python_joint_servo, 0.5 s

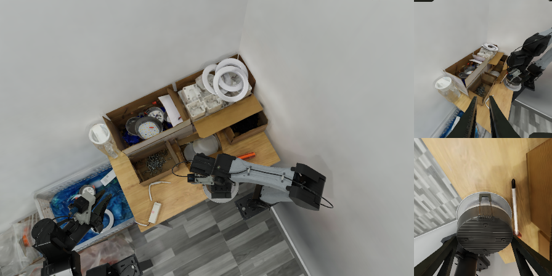R joints 45 69 43 -64 0 -19, 122 -185 71, 0 1 -100, 90 -43 0, 89. L joints -8 41 50 -33 50 19, 202 153 313, 48 -83 -27, -86 -50 1, 22. Camera -43 -59 1278, 27 -13 -96, -45 -89 -1
right.servo_j([0.788, 1.203, 0.756, -1.113, -0.006, -0.333])
right.gripper.move(0.089)
left.servo_j([-0.135, 0.724, 0.875, -0.582, 0.868, 0.325])
left.gripper.move(0.022)

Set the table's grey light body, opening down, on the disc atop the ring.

right.servo_j([0.787, 1.213, 0.744, -1.118, -0.007, -0.334])
right.gripper.move(0.083)
left.gripper.move(0.023)
